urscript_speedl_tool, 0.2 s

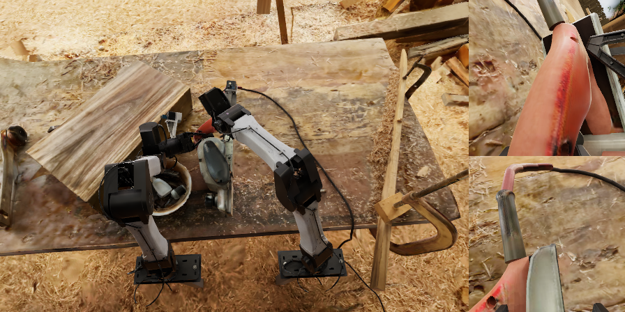R -21 812 581, 9 73 68, 99 1 -14, 57. L -129 863 522, 83 25 50, 47 -80 -37, 42. Camera 971, -1 89 46, 100 1 0

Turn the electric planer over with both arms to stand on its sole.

speedl(in_tool([-0.001, 0.001, 0.002, 0.00, 0.00, 0.00]), a=5) # right
rq_move(106) # right
speedl(in_tool([-0.001, 0.000, -0.002, 0.00, 0.00, 0.00]), a=5) # left
rq_move(255) # left
